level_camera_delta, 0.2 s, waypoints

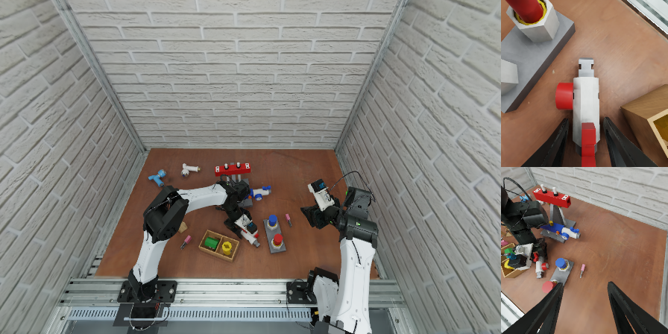R 213 654 368, -38 64 67, 87 -1 50, 60. L -29 872 365, 36 86 -36, -71 0 -71, 46. Camera 889, 0 77 64, 100 0 0

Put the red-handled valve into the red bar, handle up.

R483510501499482496501 L489482504499500502501
